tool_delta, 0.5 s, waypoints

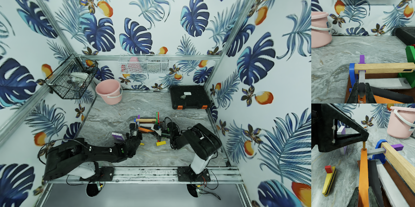R -36 725 318, -94 24 26, 25 -8 97, 14. L -135 675 332, 3 21 98, 100 -2 -2, 12. Camera 808, 0 78 63, 100 0 0

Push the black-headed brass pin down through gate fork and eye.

R501500500500500500486 L496499501500500500488
